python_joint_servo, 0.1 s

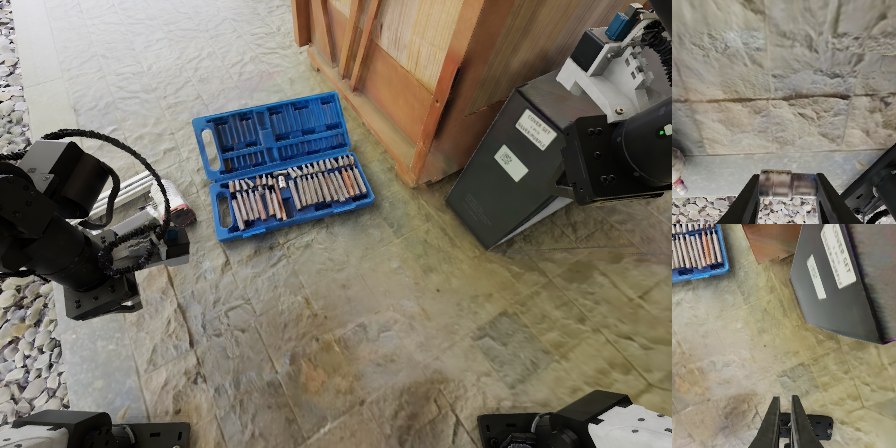R joints 21 78 100 -93 7 14, 242 -239 299, 35 1 -94, 10 -99 2, 8. L joints -4 75 55 -71 1 59, 198 295 104, -1 -2 -100, -89 -46 2, 39. Camera 45 4 561, 50 -2 -86, -2 -100 1
right.servo_j([0.368, 1.367, 1.754, -1.616, 0.121, 0.248])
right.gripper.move(0.008)
left.servo_j([-0.073, 1.302, 0.958, -1.237, 0.014, 1.026])
left.gripper.move(0.039)

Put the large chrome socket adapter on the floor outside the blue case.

right.servo_j([0.530, 1.443, 1.767, -1.643, 0.199, 0.447])
right.gripper.move(0.007)
left.servo_j([-0.019, 1.293, 0.822, -1.102, 0.013, 1.101])
left.gripper.move(0.028)
